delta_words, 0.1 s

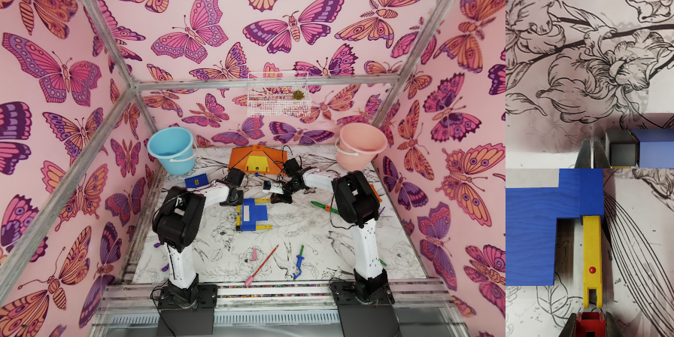R 79 855 502, -61 80 -2, -4 0 100, 20. L -105 850 496, -1 93 37, 100 0 2, 2. Camera 872, -1 78 63, 100 2 0

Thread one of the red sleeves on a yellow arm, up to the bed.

R left 1 up 1 away 3 tipaway 0 close 5 L right 2 down 5 away 2 ccw 1 open 1
